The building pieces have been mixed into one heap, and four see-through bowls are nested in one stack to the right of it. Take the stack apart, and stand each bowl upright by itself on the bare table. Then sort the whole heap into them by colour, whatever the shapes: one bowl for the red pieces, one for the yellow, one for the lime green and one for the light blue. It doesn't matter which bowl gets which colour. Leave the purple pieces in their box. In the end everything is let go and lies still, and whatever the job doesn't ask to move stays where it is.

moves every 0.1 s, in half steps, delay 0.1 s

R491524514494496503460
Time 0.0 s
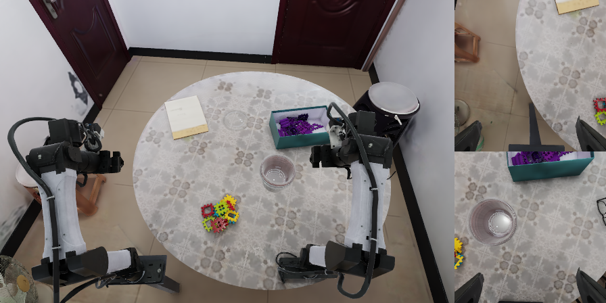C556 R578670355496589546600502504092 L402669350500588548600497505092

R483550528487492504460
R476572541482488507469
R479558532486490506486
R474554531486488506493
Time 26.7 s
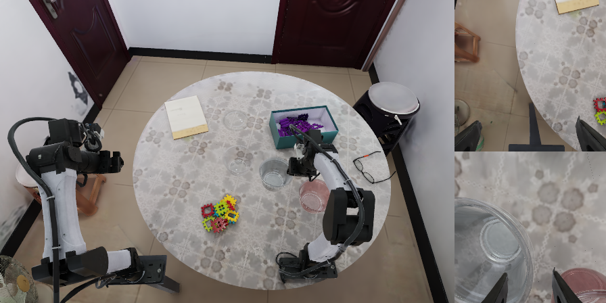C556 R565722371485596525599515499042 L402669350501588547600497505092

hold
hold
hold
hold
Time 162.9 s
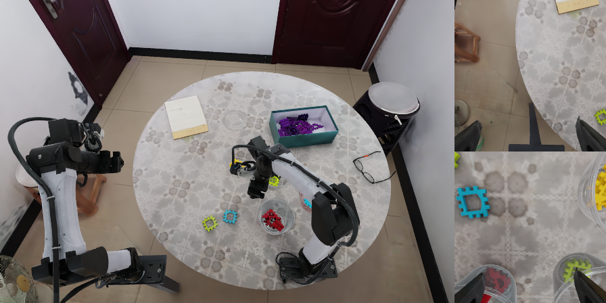C556 R523720353480598505524500597087 L402669350501588547600497505092

R437520444504492513500
R440520444504492513500
R445528447501494510500
R449534452500496506500
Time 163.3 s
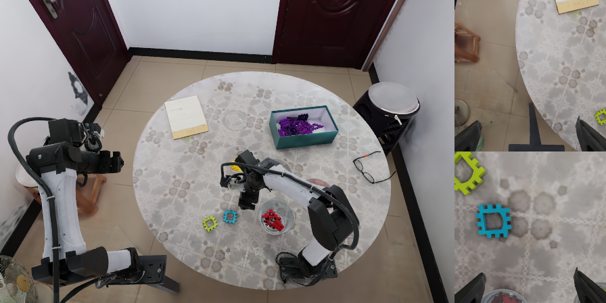C556 R513727345475597504517500599087 L402669350501588547600497505092

R452540452
R462534462499500501500
R472542466
R478540474
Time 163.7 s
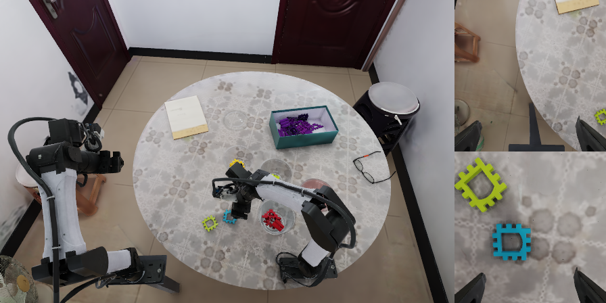C556 R506734339472596504514500599087 L402669350501588547600497505092

R480538474
R485534476
R486526483
R489522486500504497500
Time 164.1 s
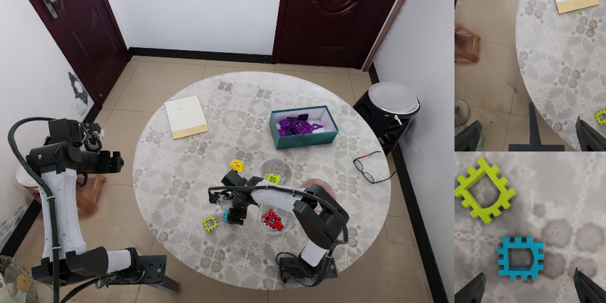C556 R502740335472596503514501599087 L402669350501588547600497505092

R492518489
R492516489
R493516490
R496516493
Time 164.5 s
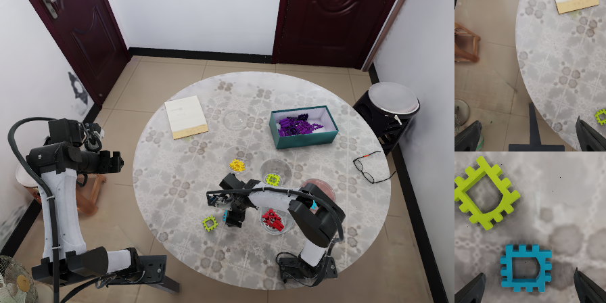C556 R501743334472596502514502599087 L402669350501588547600497505092

R500516494
R500510494
R499506496
R497502497
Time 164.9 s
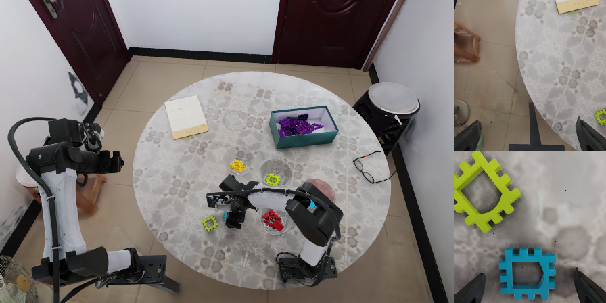C556 R501745334472596502515503599087 L402669350501588547600497505092

R497500497
R497500497
R497500497
hold
hold
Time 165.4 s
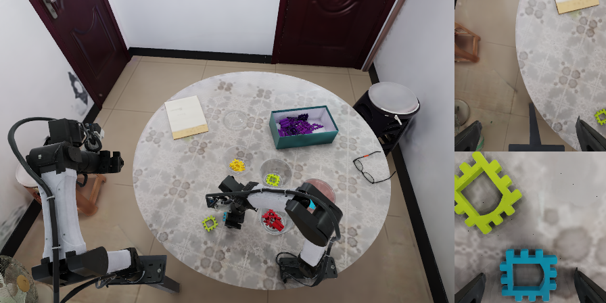C556 R501745333472596502515502599087 L402669350501588547600497505092

hold
hold
hold
hold
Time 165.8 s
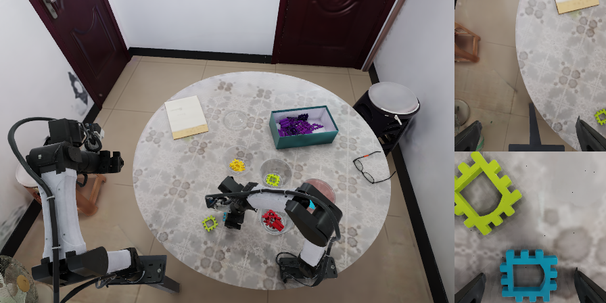C556 R501745333473596503515501599087 L402669350501588547600497505092

R500500500500500500460
R501500499500500500460
R500500497499500499470
R500498497499500499487
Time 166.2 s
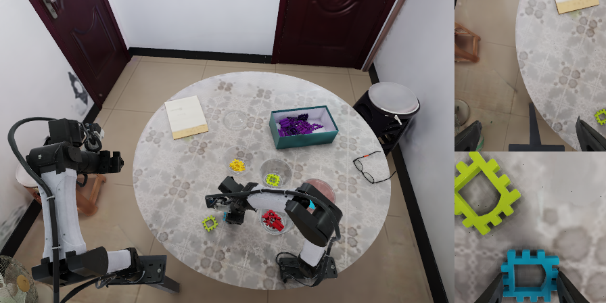C556 R501745334473596504516501599050 L402669350501588547600497505092

R499498499500500500488
R499498499500500500488
hold
R486468511504498507490
R473438521510498513490
R472412522511498514490
R470390524513500516490
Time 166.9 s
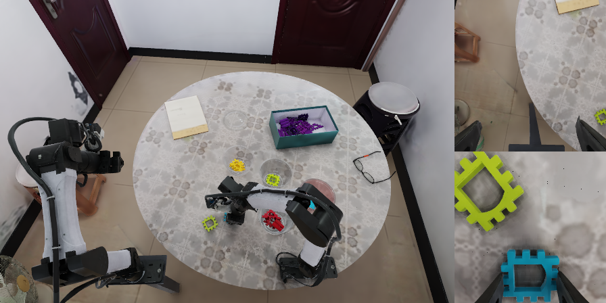C556 R501744333474597503516502599050 L402669350501588547600497505092

R498376521508504511490
R527372519507506507490
R552376524507512504490
R565384537508516506490
